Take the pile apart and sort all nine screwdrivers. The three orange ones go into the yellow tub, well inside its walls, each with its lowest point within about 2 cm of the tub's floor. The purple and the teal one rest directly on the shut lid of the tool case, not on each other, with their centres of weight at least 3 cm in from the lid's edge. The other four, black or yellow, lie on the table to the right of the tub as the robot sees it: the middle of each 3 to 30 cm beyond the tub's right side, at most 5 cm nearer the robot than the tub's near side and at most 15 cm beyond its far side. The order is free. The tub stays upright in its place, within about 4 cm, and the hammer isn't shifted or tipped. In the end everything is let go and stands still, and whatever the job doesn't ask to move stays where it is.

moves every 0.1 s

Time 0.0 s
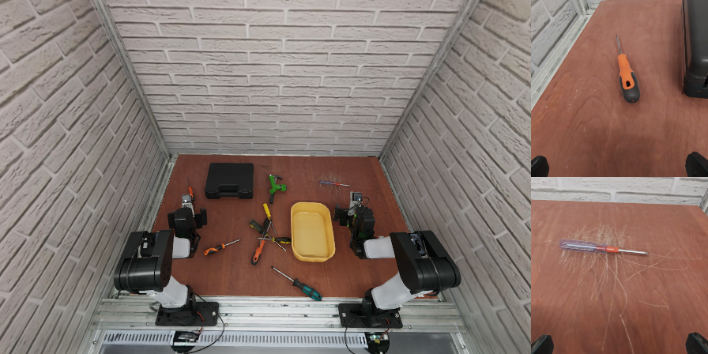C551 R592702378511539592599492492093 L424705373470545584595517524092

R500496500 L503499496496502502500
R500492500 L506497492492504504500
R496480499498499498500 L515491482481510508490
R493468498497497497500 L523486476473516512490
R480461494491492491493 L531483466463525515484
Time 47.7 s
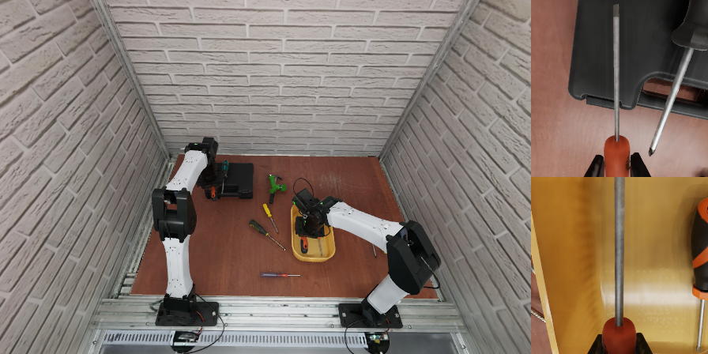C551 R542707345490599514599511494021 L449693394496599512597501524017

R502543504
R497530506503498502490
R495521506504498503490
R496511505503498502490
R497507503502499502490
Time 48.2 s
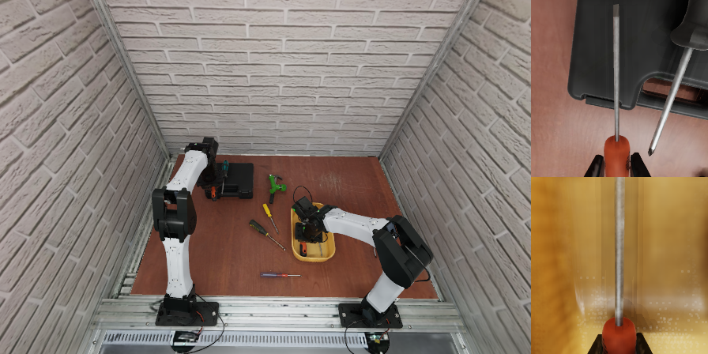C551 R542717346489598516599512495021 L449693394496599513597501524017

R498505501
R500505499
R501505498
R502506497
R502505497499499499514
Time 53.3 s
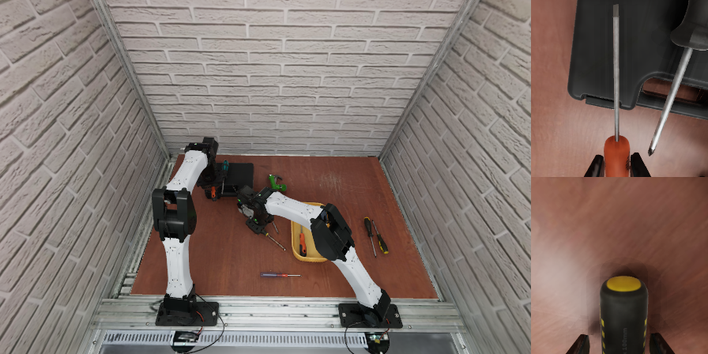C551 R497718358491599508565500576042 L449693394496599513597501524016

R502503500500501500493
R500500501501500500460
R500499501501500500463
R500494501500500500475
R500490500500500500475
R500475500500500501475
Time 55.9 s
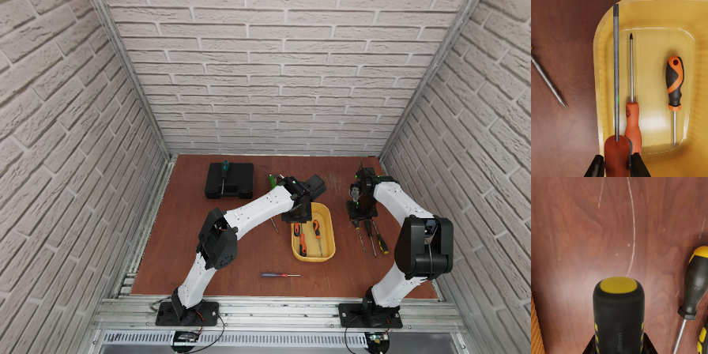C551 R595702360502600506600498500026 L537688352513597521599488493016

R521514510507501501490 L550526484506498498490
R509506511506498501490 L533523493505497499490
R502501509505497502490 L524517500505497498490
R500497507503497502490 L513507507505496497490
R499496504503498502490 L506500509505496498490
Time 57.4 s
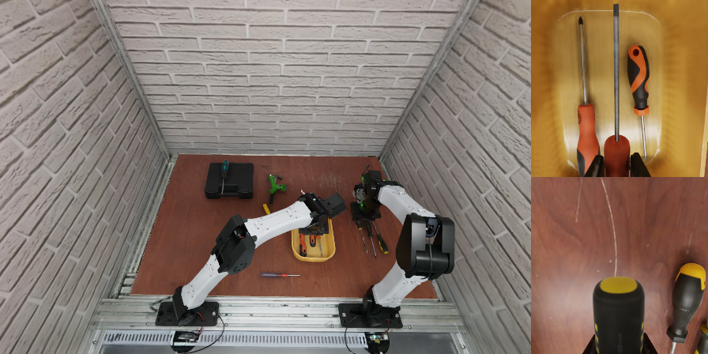C551 R599705362500599511600500500026 L550696348514595527599488494017

R500497501
R500497501
hold
hold
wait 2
L501508499498500502490
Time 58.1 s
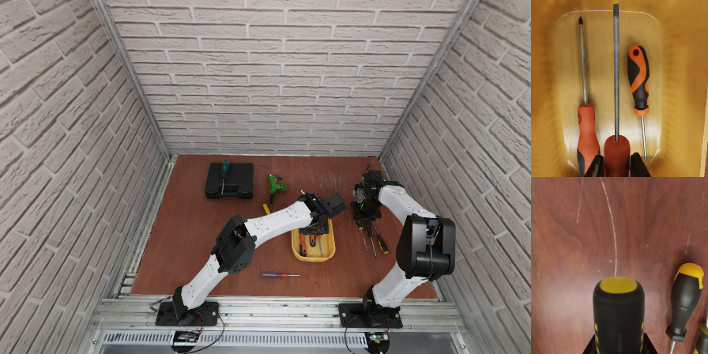C551 R599704362500599511600499500026 L550696348514595527599488494017

L503514498497500503490
R503504501 L505528497495500507490
R505509501 L505538495493499510490
R508520501 L503540494493499511490
R510531500 L499539491492499511490
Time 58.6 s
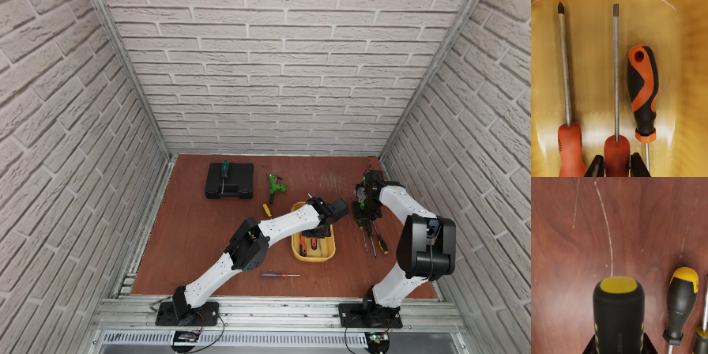C551 R600705363501599513600499499026 L553710350505597522600496495017

R508539498 L496527490494500508490
R505541498 L496515491496500504490
R503536500 L497505493497500502490
R501529500 L498502493
R501521499 L499501494
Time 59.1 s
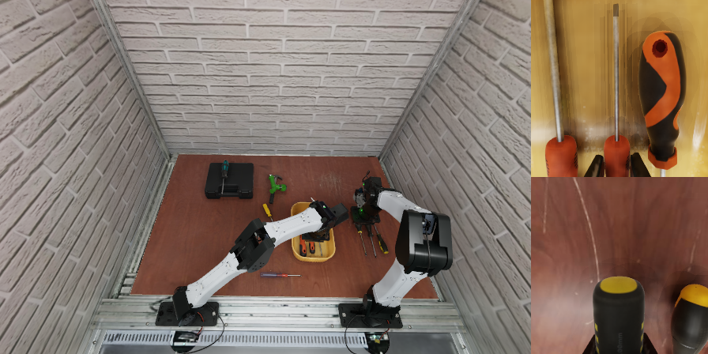C551 R602714364501599514600499499026 L553716349500598520600501496017

R501518497 L499501494
R500517495497499500490 L498501494
R500517494496499500490 L499501494
R500517493496499500490 L499502493498500501514
R500517493496499500490 L499502494498500501508
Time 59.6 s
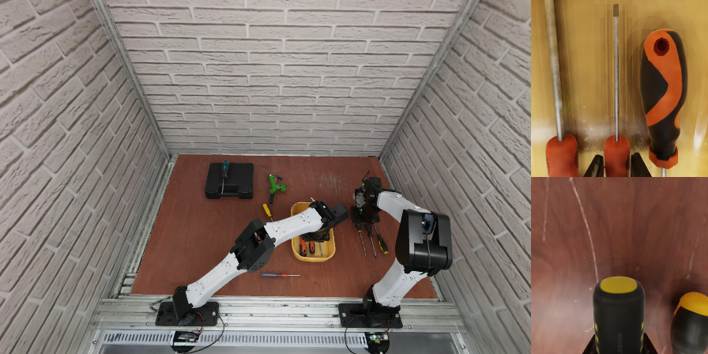C551 R602714365501599515600499499026 L553716349500598519600501496022

R500516493495499500516 L499498494498500501506
R500516493495499500516 L499494495
R500510493496499500515 L498480496499502499500
R500501494 L497469495500503497500
R498482497 L489453490500510496500
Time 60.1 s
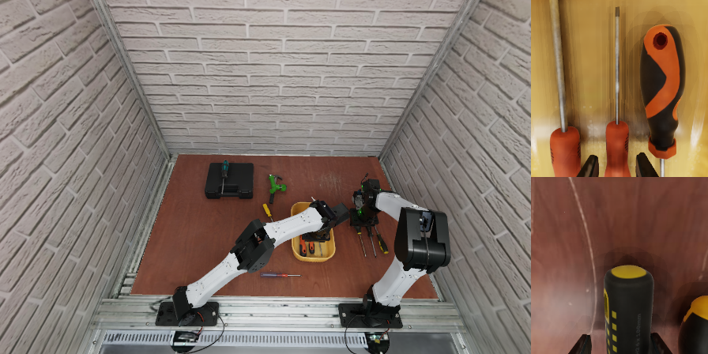C551 R602718363501599512600499500041 L552715348499598519600501496024

R495466498 L482433487501517494500
R484447501500498500500 L472423481501529492504
R473432504501497500500 L466424478502538490500
R452435503501494500500 L458446472502548491506
R439446498499494500500 L455466471502554491500
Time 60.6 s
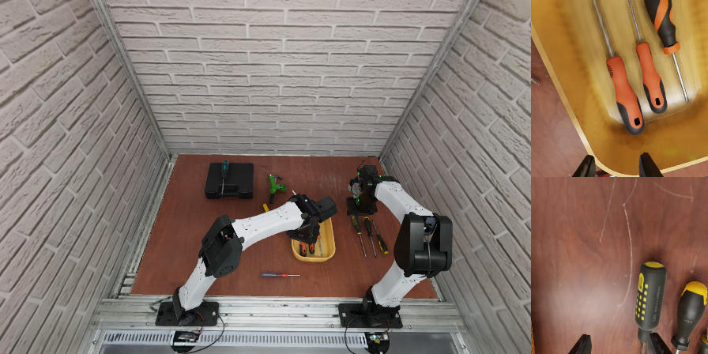C551 R595701367500599515600499506041 L539694338508598515594498465029

R427467493496493500500 L454482470503558490506
R423480493496494499500 L456487470505561488500
R421491497496495499500 L458486469508562485506
R421498501496496498500 L459485469510563483500
R421500504497496498500 L464485471512559482505
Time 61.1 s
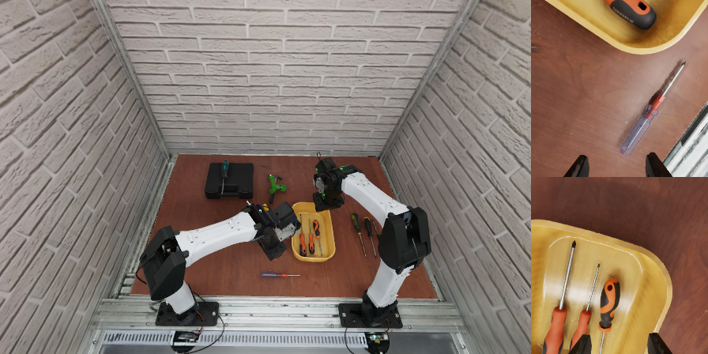C551 R561693367496599512597501524041 L514692324522597505552492415037

R421498506499496498500 L468487473512555483500
R422500506500496498500 L480489479510544485500
R424504505500495498500 L488491484508535488500
R433511504499496497500 L498493490506523490500
R442516503499497497500 L502495493504515492500
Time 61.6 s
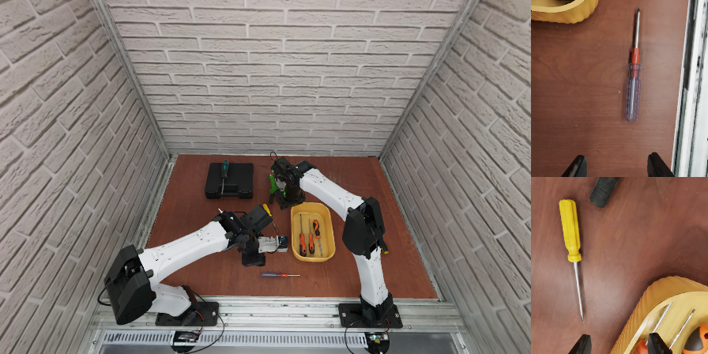C551 R526695371494599512593501537041 L502690317534594499507497400040

R462516501499499496500 L504494496502509493500
R477513500499500497500 L504494497502506494500
R492505499500502497500 L504494498501504494500
R498499500501502498500 L504494498501503494500
R501497500501503498500 L503494498501502495500
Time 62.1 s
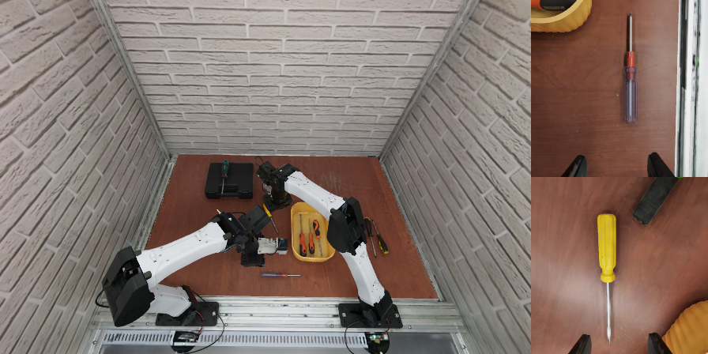C551 R514701371495599511591501541041 L503689316538593499500499400040

R501497501501502498500 L502496499500501497500
R501497501501502498500 L501498499
R501497501501502498500
hold
R501502499
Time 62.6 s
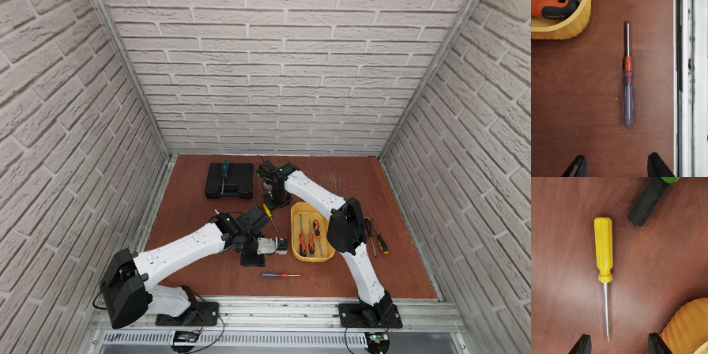C551 R515700372496599512592499539041 L503688316540592498499499400040

R500503498
R499502498
hold
hold
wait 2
R497503504 L503507499
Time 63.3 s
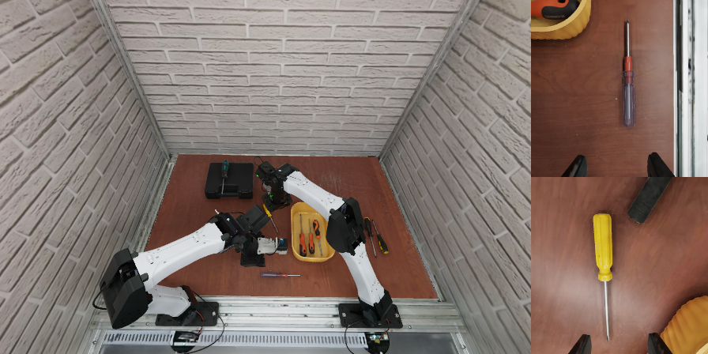C551 R515700371497599512592498539041 L503688316540592498499499400040

R493507508 L506513498
R486517514501499501500 L514530494
R483526518 L521544492
R483533517 L525554491
R483536517 L527556496503497499500
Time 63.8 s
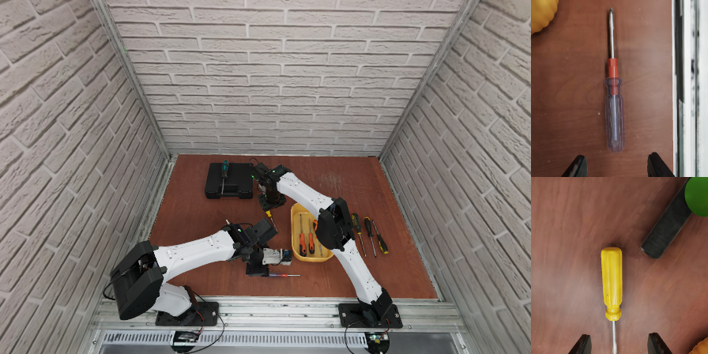C551 R510710377497599511592498539041 L507703311536593494497495400040

R489530510 L523546503504496497500
R492523507500498501500 L520536507505496495500
R494514505 L516522510505497495500
R496512503 L513514509505498496500
R496509502 L509508506504499497500
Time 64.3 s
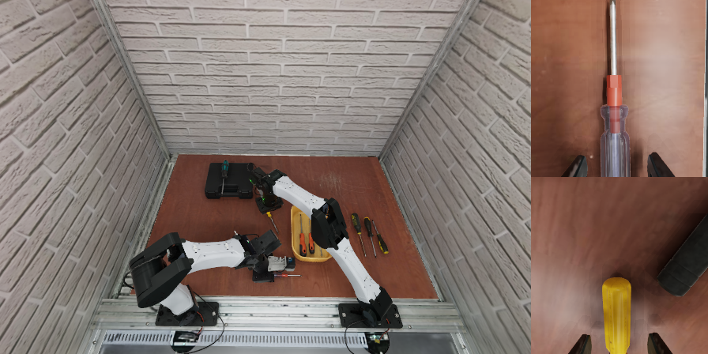C551 R508717379497599511592498539041 L511716311539592496499496400040

R497506501 L505506504503499498500
R499506500 L502505502
R500506499 L501504501
R500506498 L501504501
R500506498 L500504501
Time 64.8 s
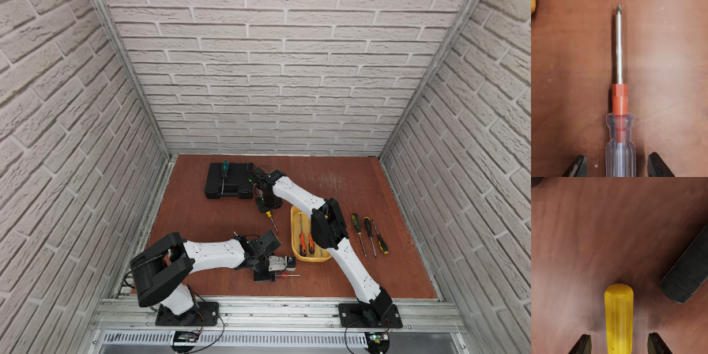C551 R507718380497599512592499539041 L513716312541591498499498400040

R500505498499499500491 L500504500501499502495
R499503499500499500492 L499504500501499502495
R499502499500499500488 L499502500501499501490
R499501499500499500493 L499501501500500500493
R499500500500500501470 L500501501500500500467
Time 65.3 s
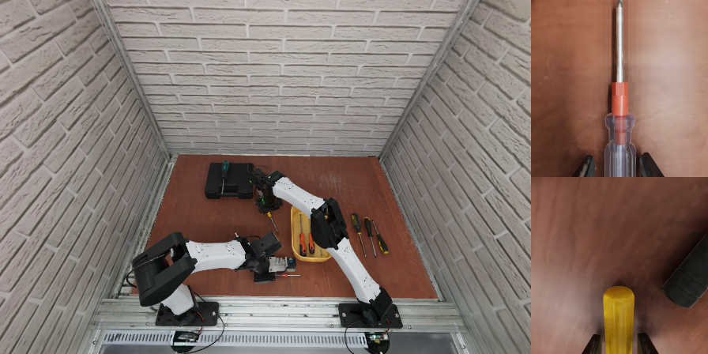C551 R507719379497599511592498540022 L512717311539592499500499400025

R499500500500500501473 L501500501500500500470
R499495499500500500484 L501495500500500500481
R499491499500500500485 L500491501500500500481
R501475499502500502485 L500475502500500500481
R503459499504500504490 L499459504
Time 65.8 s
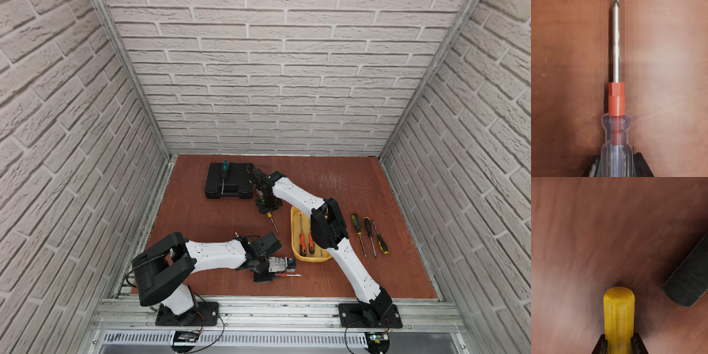C551 R507719379497599511592498540017 L512716311538593498500498400020

R508444498506500506490 L498445510
R512430497509500508490 L497439515
R513433499509500508490 L492454514
R512444502509500508490 L489469510
R508465505506501506490 L490483501498504501490
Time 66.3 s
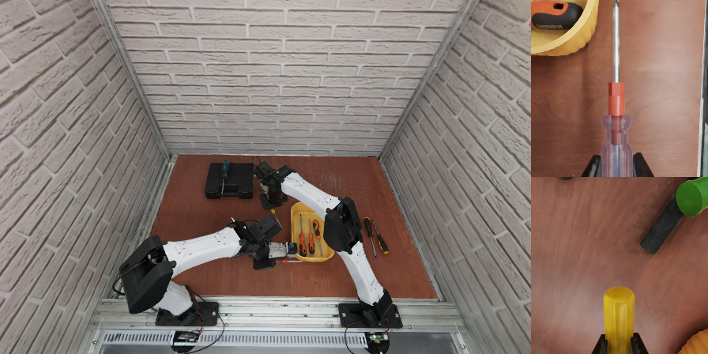C551 R511703376492598517591500542017 L511700318539592501503500400020

R507481505503501503490 L494488498498504500490
R504486506503501503490 L499488497499504498490
R502486505503501503490 L502487498499503497490
R502486505503501503490 L504486499500503496490
R502484506503501503490 L505486500500502496490
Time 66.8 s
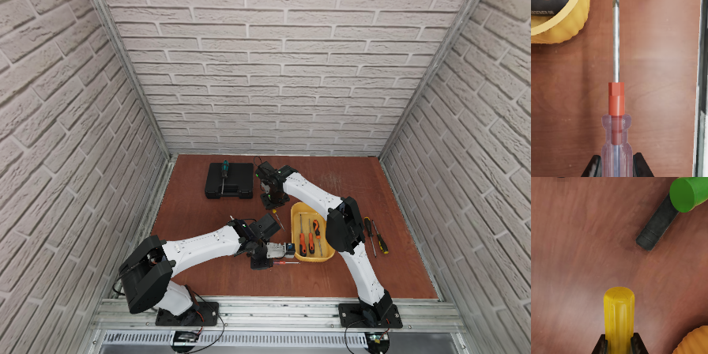C551 R512703376492598517591500542017 L510700317537593499501498400020

R502484506503501503490 L505487500501502496490
R501484505503501502490 L503491500500501497490
R500487503502501502490 L501495499
R498491501
R499496500
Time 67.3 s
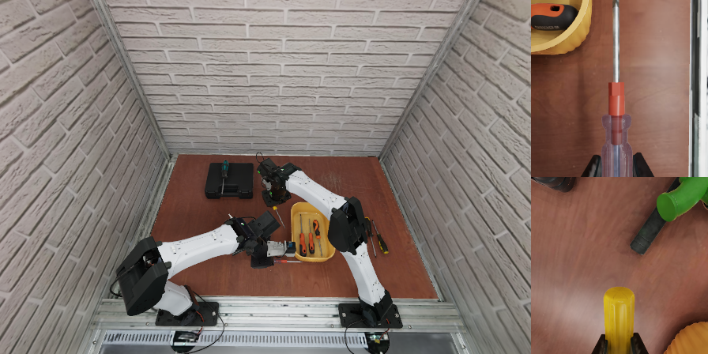C551 R512699377490598519591502541017 L510697317540592498499498400020

R499499500
hold
hold
R500503499
R501504498
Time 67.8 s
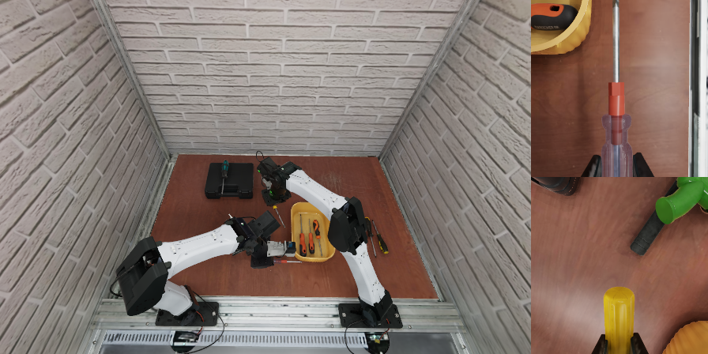C551 R512698377489598519591502541017 L510697317540592498499498400020

R500504499
R500504499
R505497498
R509491496499501500490
R524478491499504499490
R538465488499506499490
R559460481498509499490 L498496507500497501490
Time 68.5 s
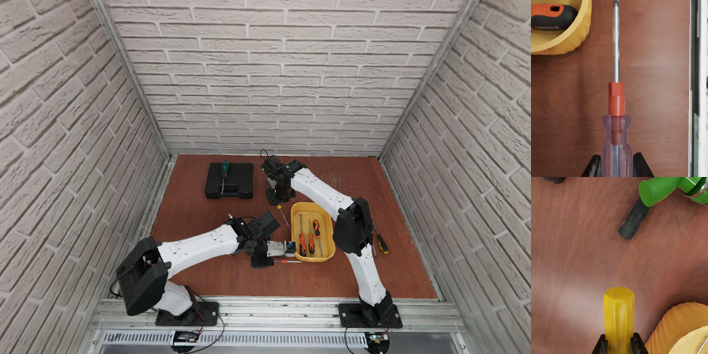C551 R519693375491598518592502538017 L510697317540592498499498400020

R572462478497511499490 L495492512500495502490
R583479472496513498490 L488486529499487504490
R586493470495513498490 L479484542498481506490
R587503468495512498490 L470488558496472509490
R584504472496511498490 L463495566495467511490
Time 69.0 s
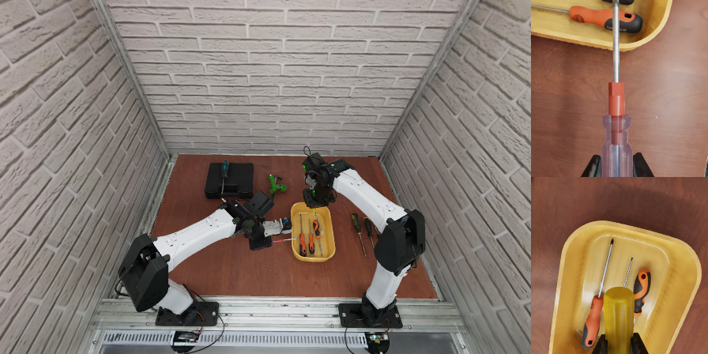C551 R553684363496599514598501519017 L507688334539592507520499402020

R580506475498510499490 L459504571494463511490
R578509476498509499490 L457509573494461511490
R571524476498507498490 L457511574495460509490
R564536479498506498490 L458510575497459508490
R547553484498502499490 L459510576499459506490
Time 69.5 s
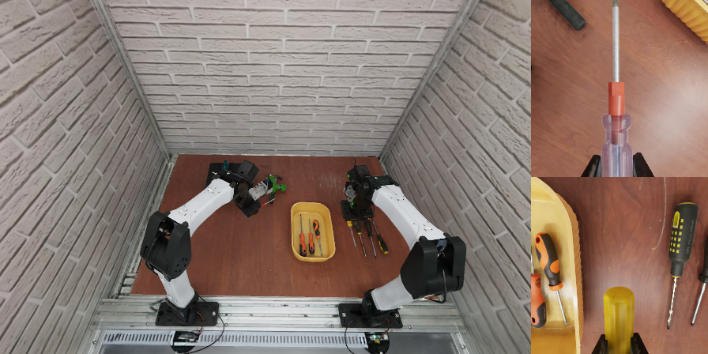C551 R585690352501600510600499500017 L493687366526594520565499424020

R535561491500500499490 L459509577500458505490
R520560499 L459510578501458503490
R511555505504497500490 L458511578502457502490
R504546511505497500490 L459512576503457501490
R501542511504498500490 L459514575503457500490
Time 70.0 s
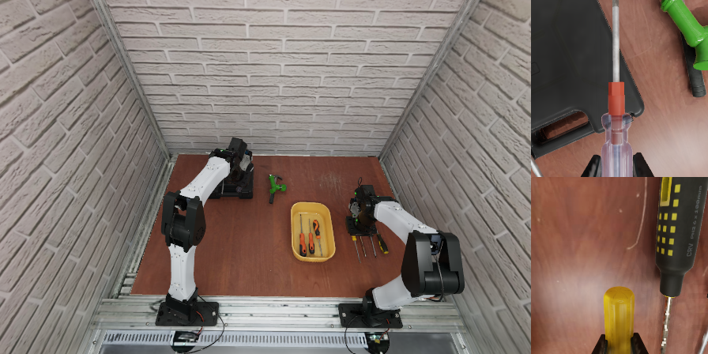C551 R593709348502600508600498499017 L481687397514593534592501461020

R501533508502498500490 L464521563503462499490
R501526505 L467528552502467499490
R501518503 L475534531500476500490
R501515499 L483534521500484501490
R501513497 L489530510500490502490
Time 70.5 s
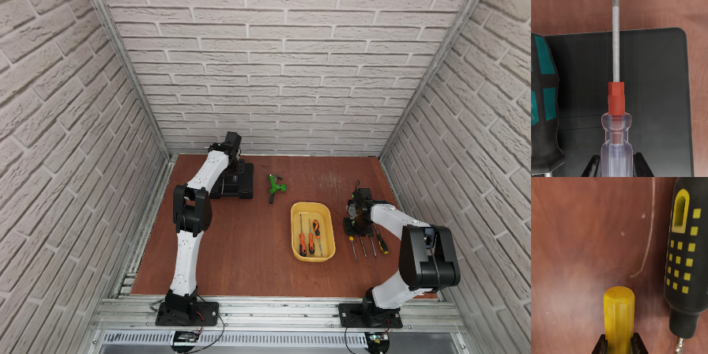C551 R593716352502599513600498499017 L472694417504591541600498496020

R501512495 L493526507500493502490
R501512493497499501490 L492524504499495503490
R501512493497499501490 L492522502499496503490
R501512492497499500516 L492521501498497504490
R500510494497499500516 L492522500498497504490
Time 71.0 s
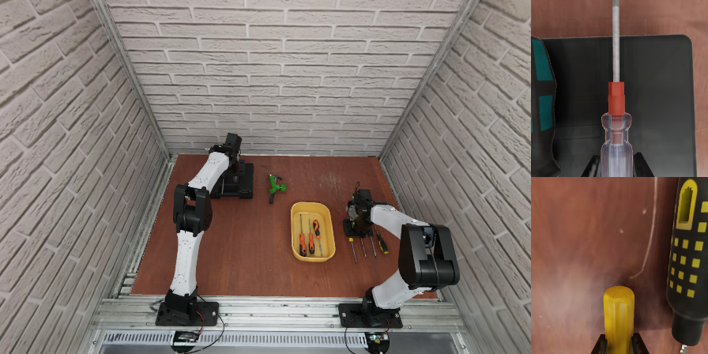C551 R593718351501599511600499499024 L472695418504590543600497498020

R500500497498499500514 L492519500498497504490
R500492499 L492519500498497504490
R499471498 L493517500498497503490
R500451498 L495513500498498502490
R500434496 L497508500499499501515
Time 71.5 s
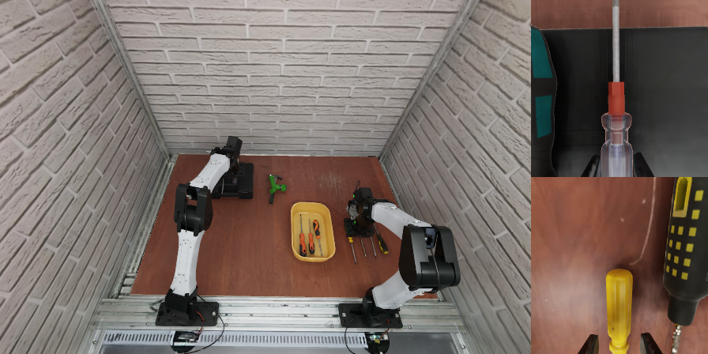C551 R593712351501599510600499500031 L470700418500591541600500500020

R499428490 L498503500499499501515
R499445480 L499496500500500500513
R499462474496500500500 L500492500
R500481477495500500500 L500481499
R500488485496500500500 L500470497501500499500
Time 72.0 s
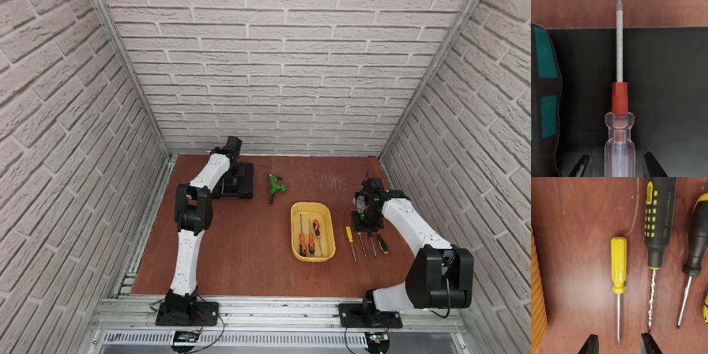C551 R593696346501599510600499500031 L470699419499591542600500501033

R499490494 L500462493
R500490498 L499460486502501499500
R500489500 L498462483
R500489501 L498460482504501499500
R499491502 L499465486504501499500
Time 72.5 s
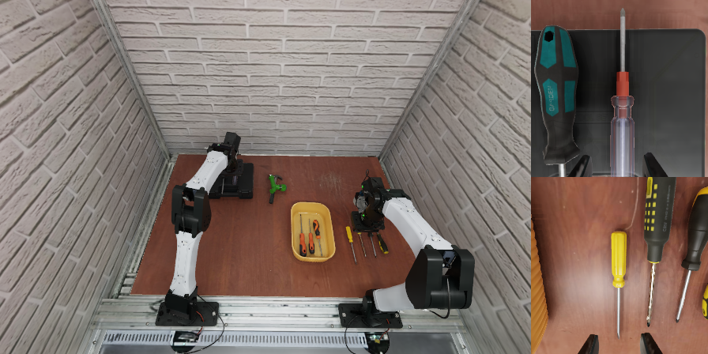C551 R593695346501600510600499500031 L469692415499591542600500501033

R499494500 L500473491504501499500
R500497500 L501479495503501499500
L501483495
L502482496
L501481496
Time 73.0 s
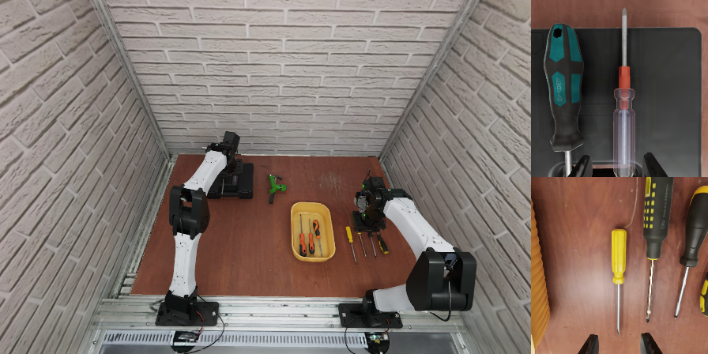C551 R593694345501600510600499500031 L469690415499591542600500501033

L501482497
L502486497
L502493497
L502500498
L501503499
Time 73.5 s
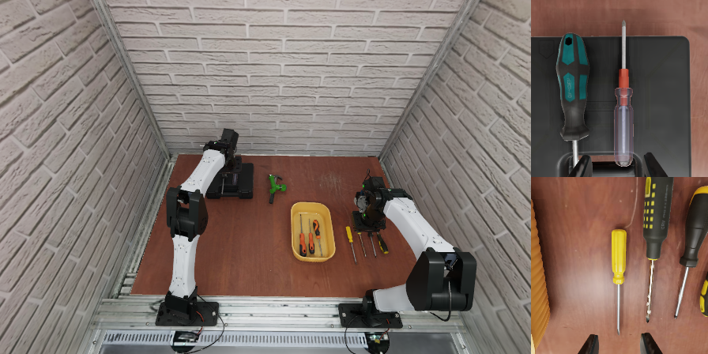C551 R593694345501600510600499500031 L468686414500589545600499501033

L501503500
L501503500
L501502501
L501502501
L501502501
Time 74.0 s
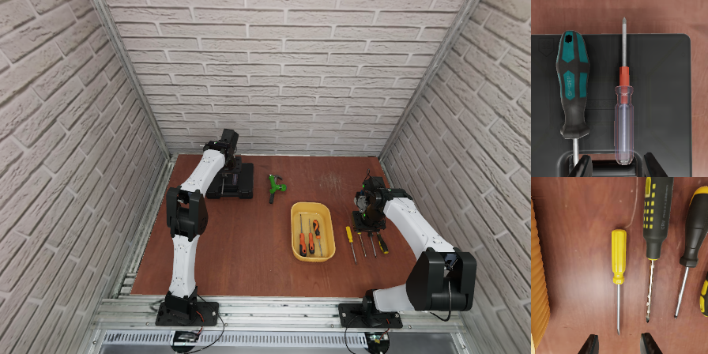C551 R593694345501600510600499500031 L468686414500590544600500501033

L501502501
L501502501
L500502501
L500502501
L500502501
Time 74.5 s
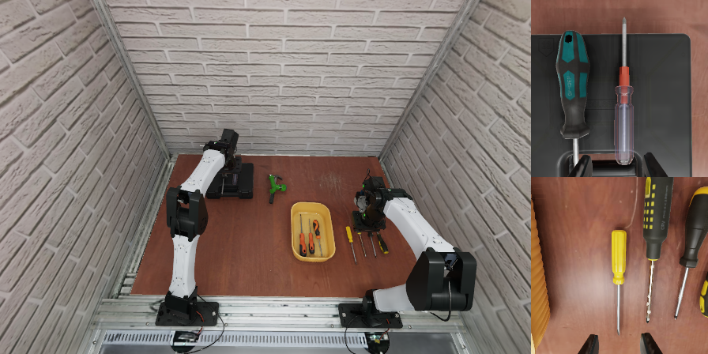C551 R593694346501599510600499500031 L468686414500590544600500501033

L501502501
L501502501
L500502501
L500501501
L500502501
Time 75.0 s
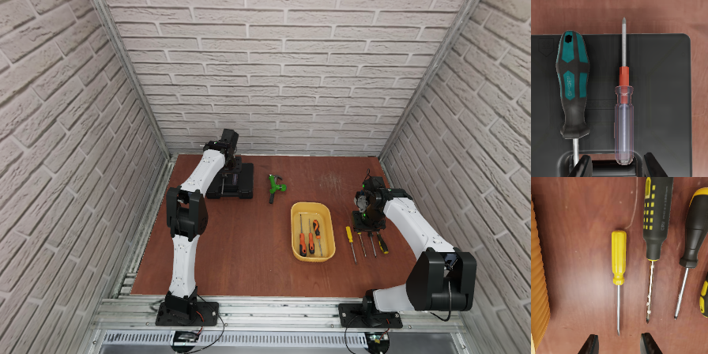C551 R593694346501599510600499500031 L468686414500590544600500501033

L500502501
hold
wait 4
L500502500
done
